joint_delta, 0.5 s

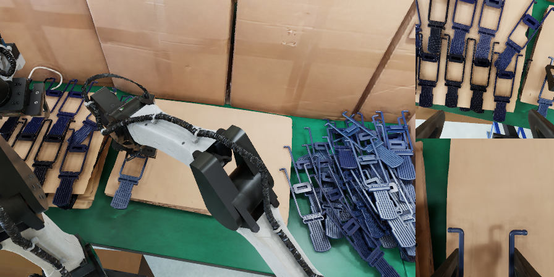R joints 58 139 121 -50 19 57, 340 216 58, 46 13 -88, 0 -99 -15, 55. L joints 41 88 92 -77 9 26, 261 421 230, 32 7 -94, 23 -97 1, 94. Camera -111 -32 728, 59 10 -80, 16 -99 0

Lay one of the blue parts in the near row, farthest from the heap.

R503514496511517503489
